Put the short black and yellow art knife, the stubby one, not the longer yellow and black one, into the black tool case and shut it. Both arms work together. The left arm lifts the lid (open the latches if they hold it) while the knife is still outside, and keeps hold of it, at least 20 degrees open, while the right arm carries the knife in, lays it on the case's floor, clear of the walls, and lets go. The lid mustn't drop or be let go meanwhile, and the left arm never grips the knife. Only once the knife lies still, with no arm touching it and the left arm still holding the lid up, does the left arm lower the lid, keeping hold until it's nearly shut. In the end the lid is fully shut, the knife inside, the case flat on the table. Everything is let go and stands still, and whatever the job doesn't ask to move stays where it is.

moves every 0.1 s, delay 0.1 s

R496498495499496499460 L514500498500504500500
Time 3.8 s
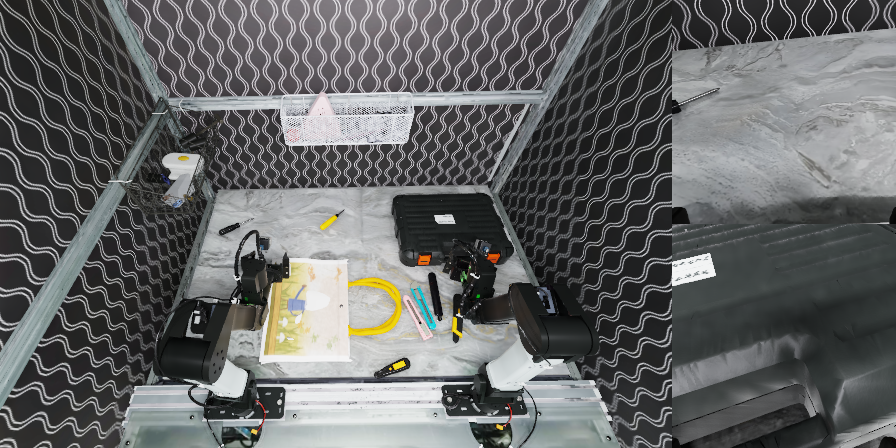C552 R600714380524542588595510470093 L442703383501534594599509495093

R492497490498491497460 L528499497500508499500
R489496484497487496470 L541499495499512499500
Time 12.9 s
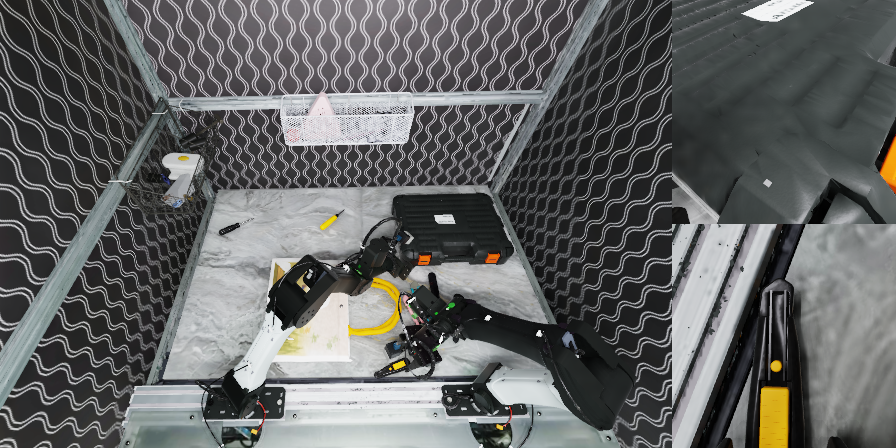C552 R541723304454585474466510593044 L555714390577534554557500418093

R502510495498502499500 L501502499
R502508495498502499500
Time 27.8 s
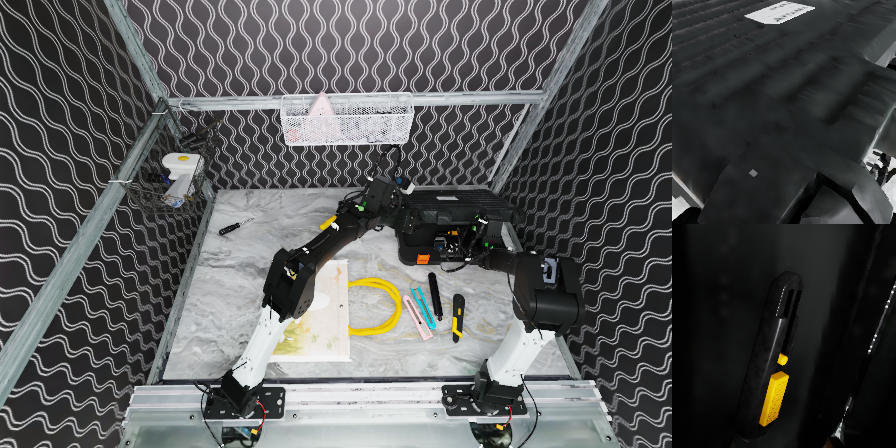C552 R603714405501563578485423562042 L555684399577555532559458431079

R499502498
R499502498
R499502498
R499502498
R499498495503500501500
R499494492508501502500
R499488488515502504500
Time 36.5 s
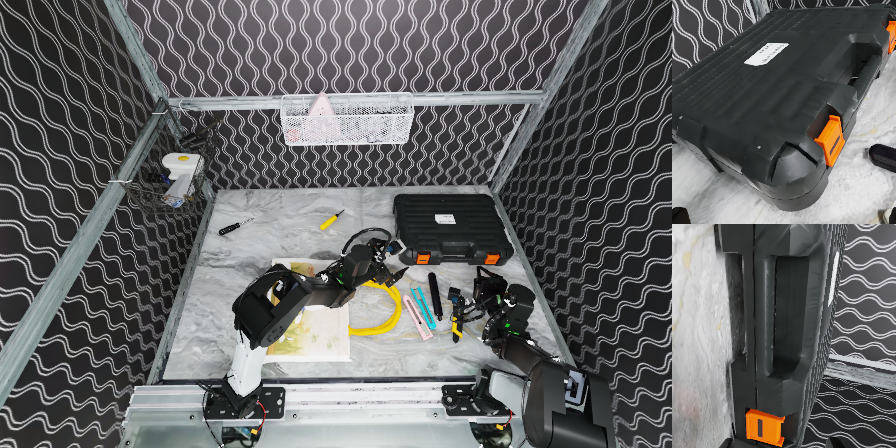C552 R602704361501534594497406534043 L543697377579529554550522416092

L489501506481492490500
L491501505481492490500
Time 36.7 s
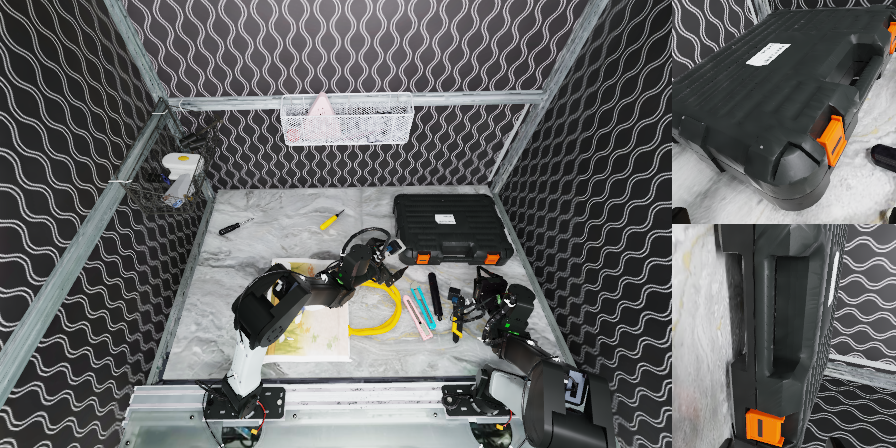C552 R602704361501534594497406534043 L542697377579528555551521416092

L494503502482493491500
L498505499483494491500
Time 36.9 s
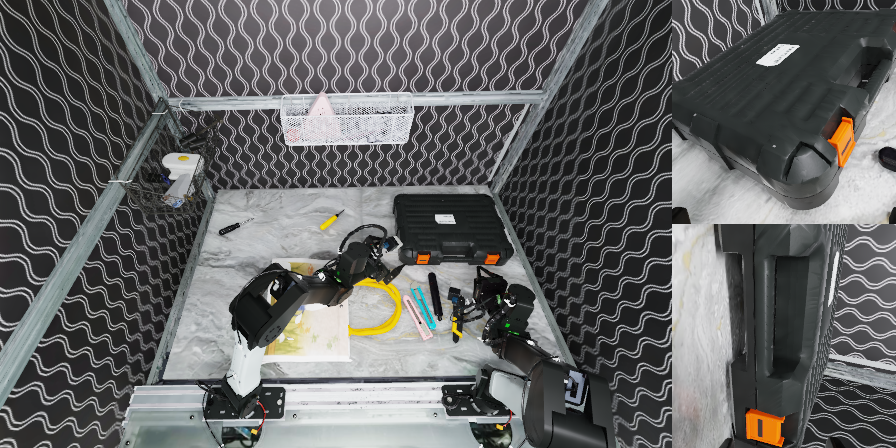C552 R602704361501534594497406534043 L541696378578528556553519417092

L499507499485495492500
L499506500487496493500
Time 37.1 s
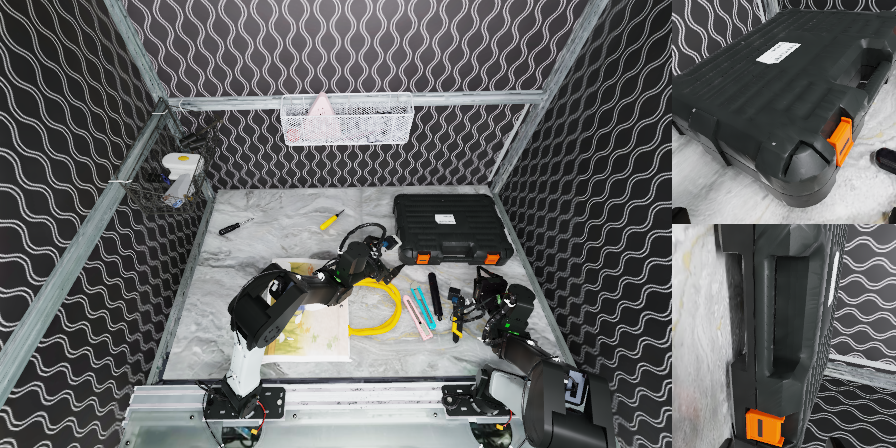C552 R602704361501534594497406534043 L540696378578529556554515417092

L500503500489496494500
L500502501492497494500
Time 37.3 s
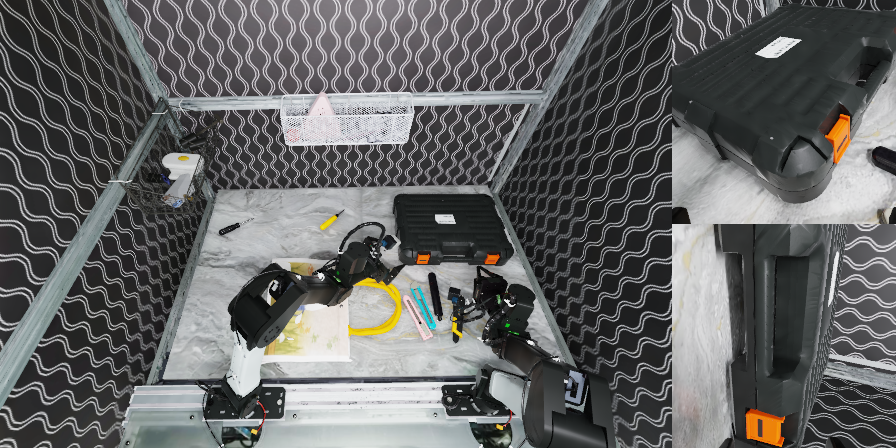C552 R602704361501534594497406534043 L540697378578530555555511417092

L500500501494497495500
L501499501496498496500
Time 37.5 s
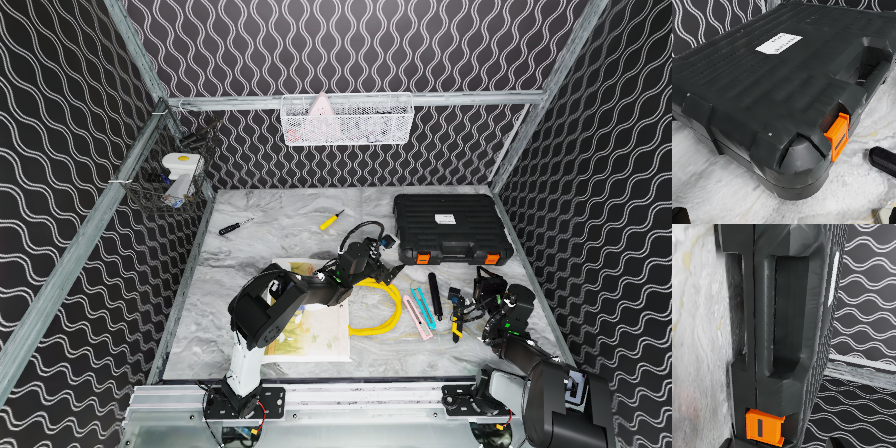C552 R602704361501534594497406534043 L540698378577531555556507417092

L501499501498499498500
hold
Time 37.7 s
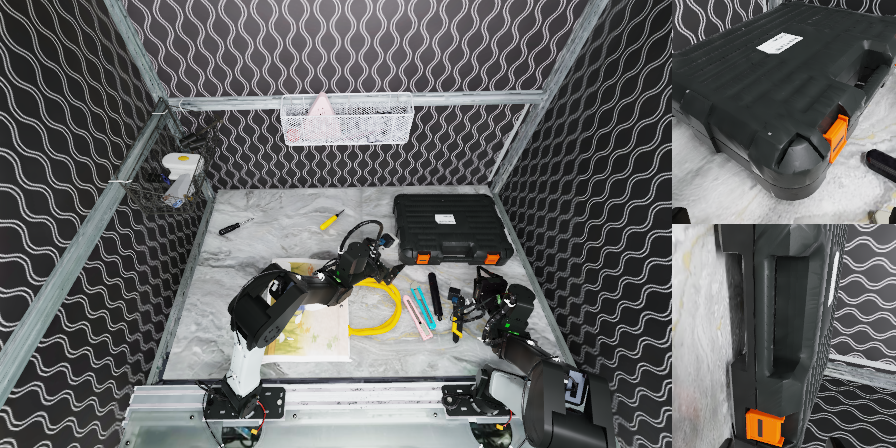C552 R602704361501534594497406534043 L540698378578531555557504418092

hold
hold
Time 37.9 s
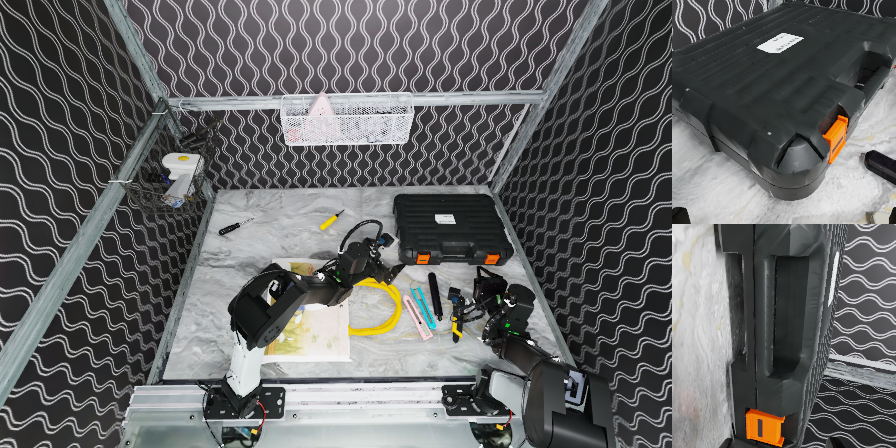C552 R602704361501534594497406534043 L540698378578531555557503418092

hold
hold
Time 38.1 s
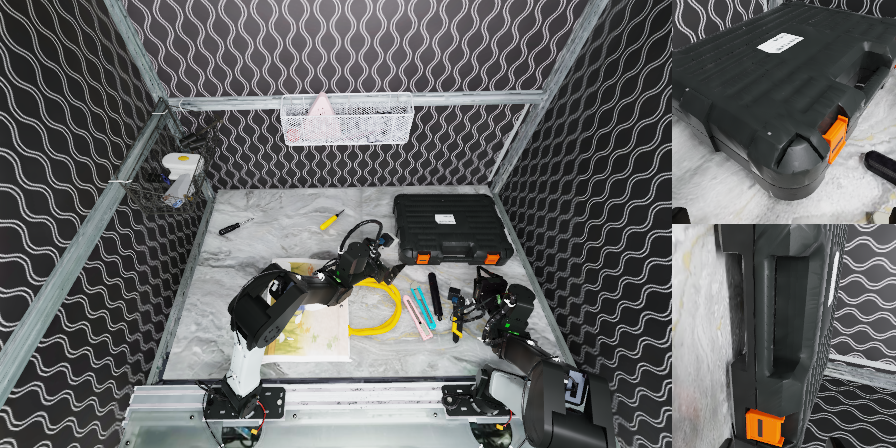C552 R602704361501534594497406534043 L540698378578531555557503418092

hold
hold
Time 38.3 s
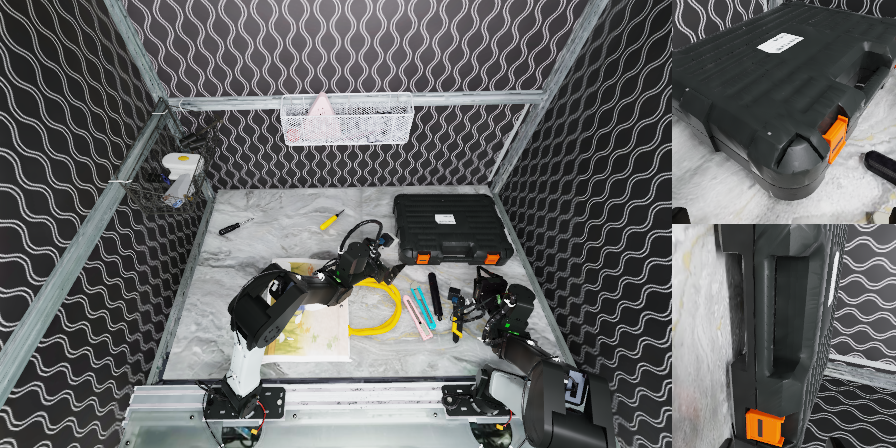C552 R602704361501534594497406534043 L540698378578531555557503418092

hold
hold
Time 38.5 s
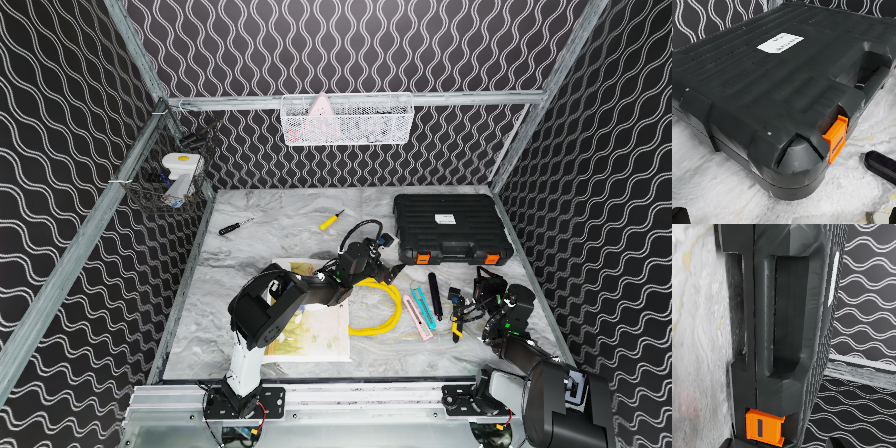C552 R602704361501534594497406534043 L540698378578531555557503418092

hold
hold
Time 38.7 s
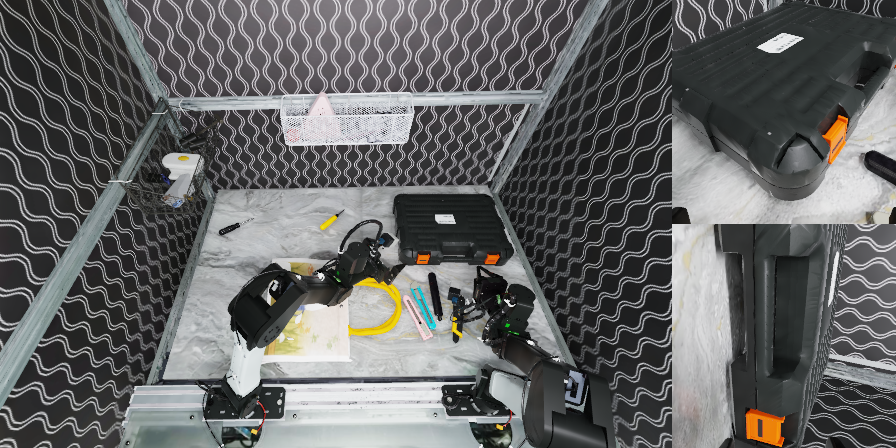C552 R602704361501534594497406534043 L540698378578531555557503418092

hold
hold
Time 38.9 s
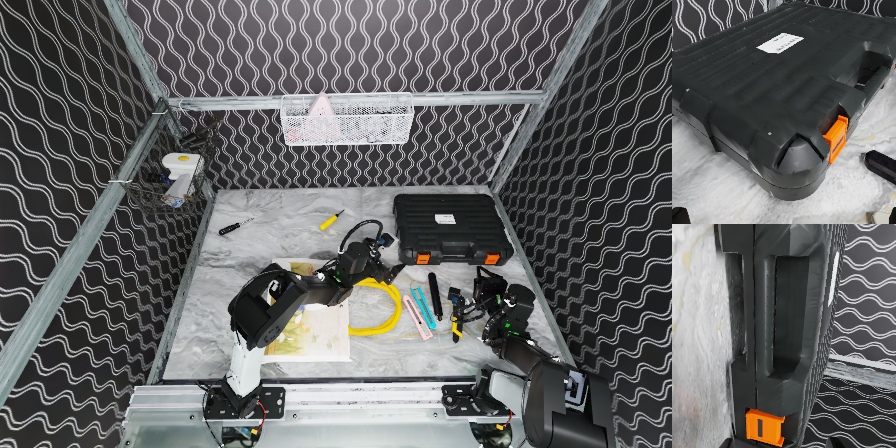C552 R602704361501534594497406534043 L540698378577531555557503418092

done
